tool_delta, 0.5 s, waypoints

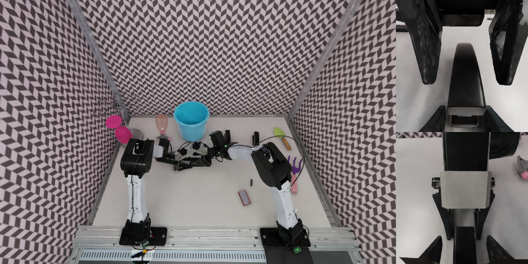R -32 823 486, -85 53 1, 2 1 100, 55. L -58 872 486, 92 38 -2, -1 -3 -100, 46. Camera 885, -1 77 64, 100 2 0

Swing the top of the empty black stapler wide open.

R500499514500500500499 L500500502500500500473
